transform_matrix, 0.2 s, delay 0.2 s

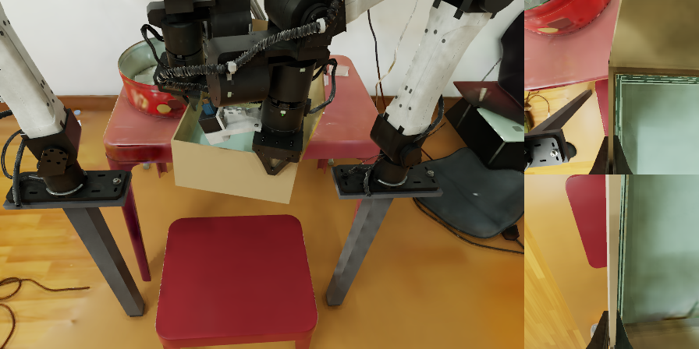R -76 -61 135, 2 6 -100, 98 -20 1, 4. L 89 72 142, 28 2 -96, -18 -98 -7, 3. Camera -457 0 516, 69 -8 -72, -7 -100 4
right matrix: 0.201 0.979 0.023 -0.076 0.977 -0.202 0.064 -0.061 0.067 0.010 -0.998 0.135; gripper: 0.004
left matrix: 0.945 -0.176 0.275 0.089 -0.187 -0.982 0.016 0.072 0.268 -0.067 -0.961 0.142; gripper: 0.003

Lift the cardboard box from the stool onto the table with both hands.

right matrix: 0.238 0.971 0.030 -0.060 0.962 -0.239 0.133 -0.070 0.136 -0.003 -0.991 0.175; gripper: 0.000
left matrix: 0.911 -0.217 0.351 0.110 -0.211 -0.976 -0.057 0.052 0.355 -0.022 -0.935 0.174; gripper: 0.000
